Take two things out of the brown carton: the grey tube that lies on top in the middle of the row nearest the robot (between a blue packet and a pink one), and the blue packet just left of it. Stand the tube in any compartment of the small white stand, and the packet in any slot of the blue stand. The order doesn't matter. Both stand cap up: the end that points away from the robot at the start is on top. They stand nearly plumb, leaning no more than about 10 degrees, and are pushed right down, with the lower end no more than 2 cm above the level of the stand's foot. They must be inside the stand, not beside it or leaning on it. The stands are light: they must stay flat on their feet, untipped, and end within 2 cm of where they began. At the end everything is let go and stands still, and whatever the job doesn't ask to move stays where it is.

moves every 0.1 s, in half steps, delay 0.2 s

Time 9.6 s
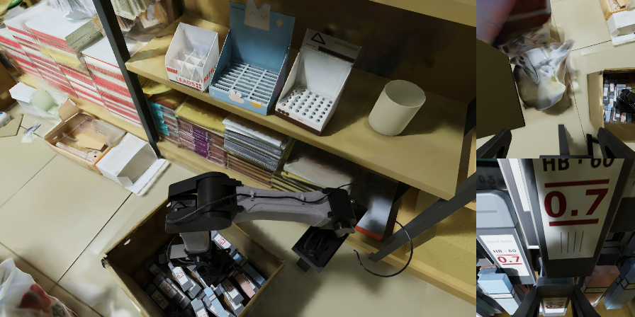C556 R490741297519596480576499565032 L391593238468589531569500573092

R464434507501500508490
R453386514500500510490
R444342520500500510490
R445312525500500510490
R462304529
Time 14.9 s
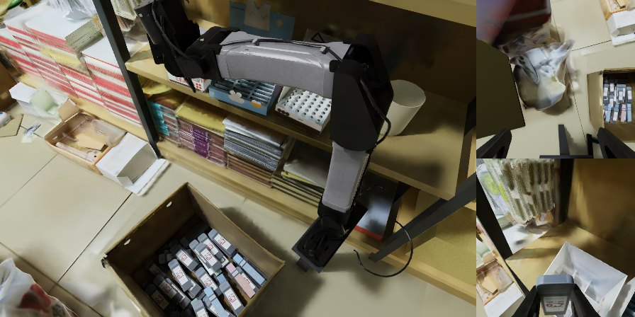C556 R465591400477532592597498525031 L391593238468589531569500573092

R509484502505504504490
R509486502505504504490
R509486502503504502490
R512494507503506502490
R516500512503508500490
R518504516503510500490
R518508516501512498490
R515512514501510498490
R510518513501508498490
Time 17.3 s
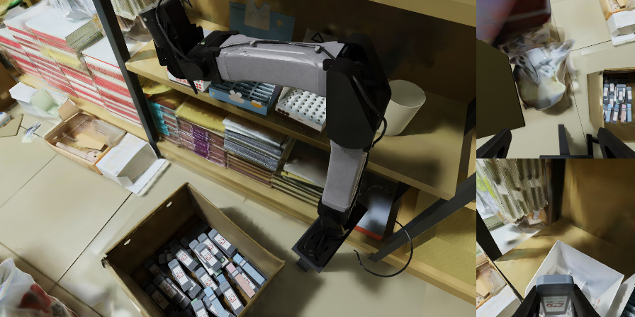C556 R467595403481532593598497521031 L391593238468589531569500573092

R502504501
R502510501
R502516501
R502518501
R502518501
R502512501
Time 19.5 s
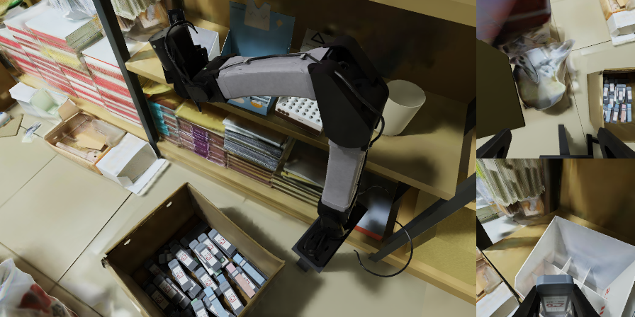C556 R468608403482532593598496520031 L391593238468589531569500573092

R497512500
R497512500
R498518499
R500500500
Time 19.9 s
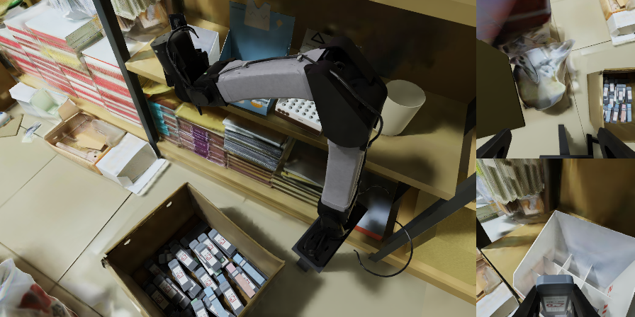C556 R468610403482531593598497520031 L391593238468589531569500573092

R500500500500500500490
hold
hold
R500500500498500499515
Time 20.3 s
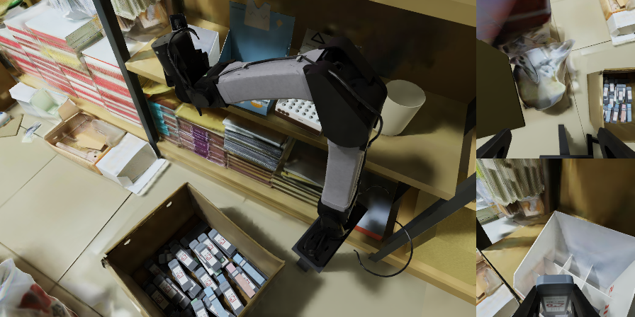C556 R468610403482530594598498520031 L391593238468589531569500573092

R500500500498500499515
R500500500500500500514
hold
hold
hold
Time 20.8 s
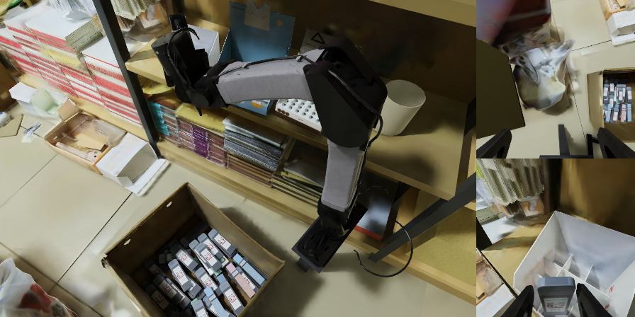C556 R468610403482530594598498520045 L391593238468589531569500573092

R495492481498498499500
R492482461497496500500
R469482435494488501500
R449484412492480501500
R426494390485470503500
R414504380479464504500
R409522369469458501500
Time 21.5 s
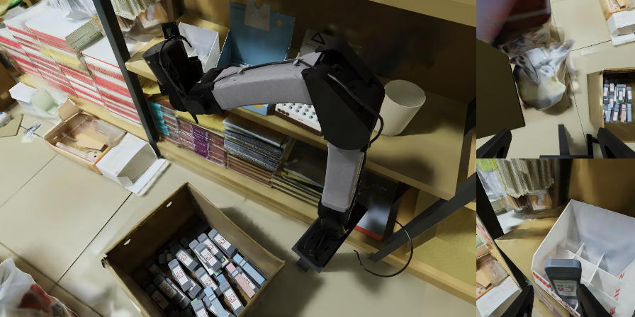C556 R463612395477533592597497525045 L391593238468589531569500573092

R406542361458452498500
R420572349449450491500
R434600340441450482500
R459618331435454472500
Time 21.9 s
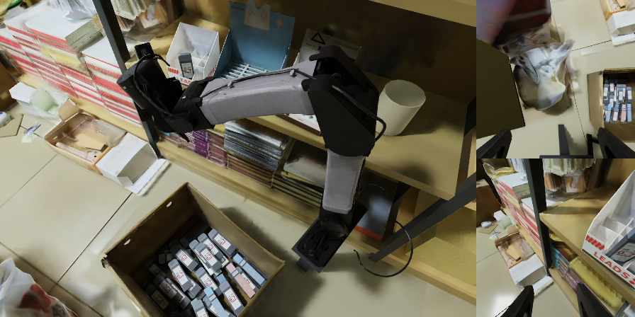C556 R450616376460544581590502544045 L391593238468589531569500573092

R478618326432458467500
R503612320429464465500
R524606319427470461500
R548600317426476455500
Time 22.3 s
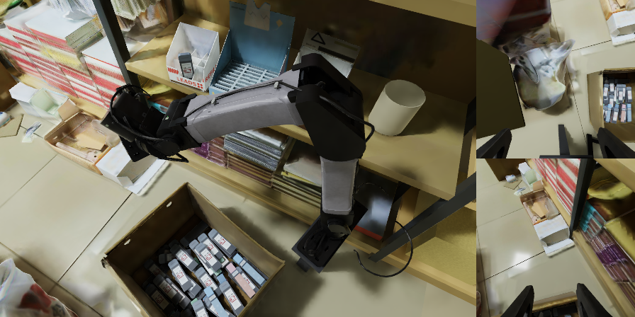C556 R443633353452568555579506561045 L391593238468589531569500573092

R567596316425482450500
R587588319427488444500
R601582321429492438500
R617578327433500433500
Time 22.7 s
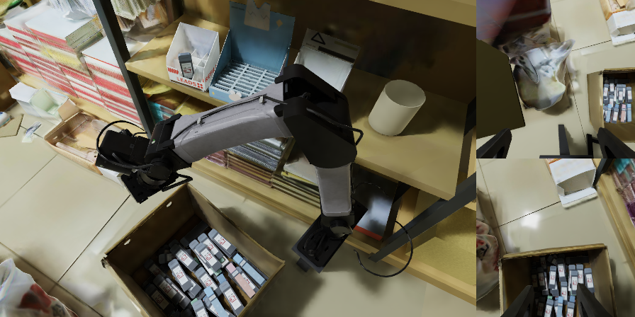C556 R447649329462589525573512567045 L391593238468589531569500573092

R626576332436504430500
R627586343443508430500
R629598354449510432500
R621624376460512441500
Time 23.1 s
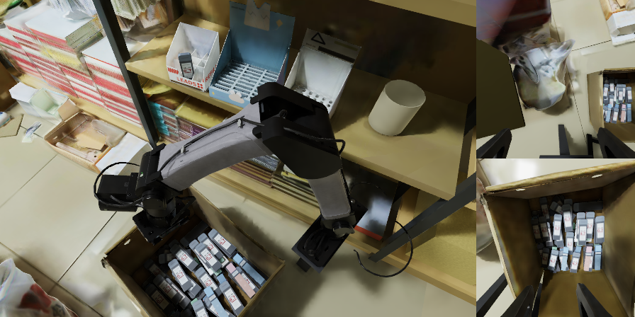C556 R459663306487599497575511566045 L391593238468589531569500573092

R614644396469512448500
R585654417479510466500
R561658428484508482500
R545650439488506493500
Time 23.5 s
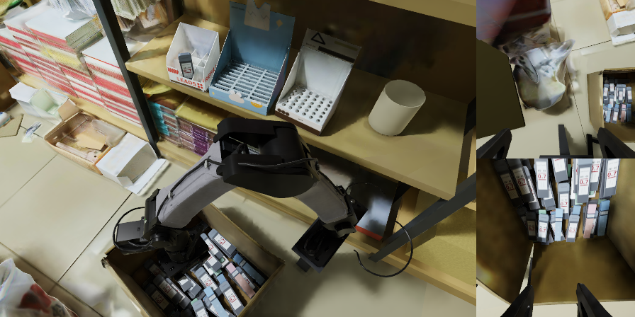C556 R475685290513598483578501562045 L391593238468589531569500573092

R537644443490504497500
R529626449490504497500
R527612455490504497500
R524588466490504497500
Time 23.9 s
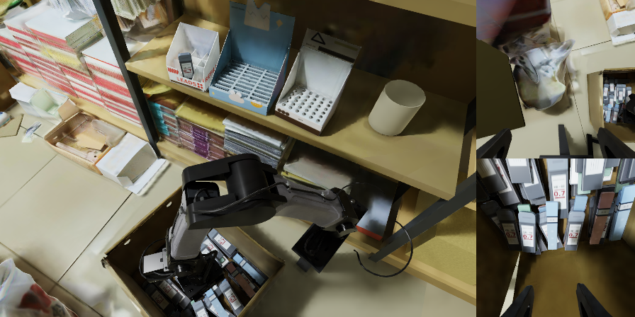C556 R482711283517597481579498561045 L391593238468589531569500573092

R518572471491504495500
R511538473491502495500
R507514475491502495500
R507496475492500494500
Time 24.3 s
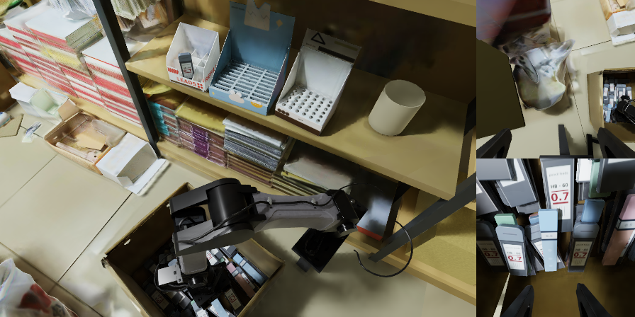C556 R485727282515597480580500560045 L391593238468589531569500573092

R513492477492500491500
R519492479493500489500
R520492480494500488500
R520492480493500487500
